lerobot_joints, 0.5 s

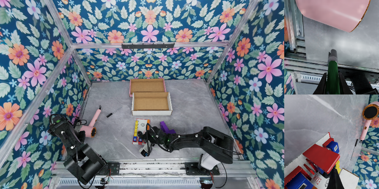R joints 62 94 37 22 -3 -93, 181 67 52, 30 73 -61, 22 57 79, 0. L joints 47 70 57 -77 1 37, 124 443 125, -2 1 -100, 18 -98 -1, 20. Camera -107 50 910, 61 1 -79, 0 -100 -2
{"right_j1.pos": 62.2, "right_j2.pos": 94.4, "right_j3.pos": 36.8, "right_j4.pos": 21.7, "right_j5.pos": -3.1, "right_j6.pos": -93.2, "right_grip.pos": 0, "left_j1.pos": 47.2, "left_j2.pos": 69.9, "left_j3.pos": 57.5, "left_j4.pos": -77.0, "left_j5.pos": 0.7, "left_j6.pos": 37.3, "left_grip.pos": 20}

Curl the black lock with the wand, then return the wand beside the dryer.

{"right_j1.pos": 62.2, "right_j2.pos": 94.4, "right_j3.pos": 36.8, "right_j4.pos": 21.7, "right_j5.pos": -3.1, "right_j6.pos": -93.2, "right_grip.pos": 0, "left_j1.pos": 53.5, "left_j2.pos": 74.5, "left_j3.pos": 57.8, "left_j4.pos": -72.7, "left_j5.pos": 2.1, "left_j6.pos": 48.2, "left_grip.pos": 0}
